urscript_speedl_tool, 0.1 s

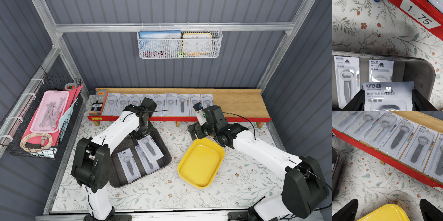R 142 727 487, -31 70 64, 88 -3 47, 88. L -123 785 468, -9 97 22, 85 -4 52, 67. Camera 902, -1 78 62, 100 1 0

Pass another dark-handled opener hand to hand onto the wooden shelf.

speedl(in_tool([-0.050, -0.129, -0.063, 0.16, -0.01, -0.40]), a=5) # right
rq_move(12) # right
speedl(in_tool([-0.010, 0.064, -0.013, -0.14, 0.02, -0.25]), a=5) # left
rq_move(106) # left
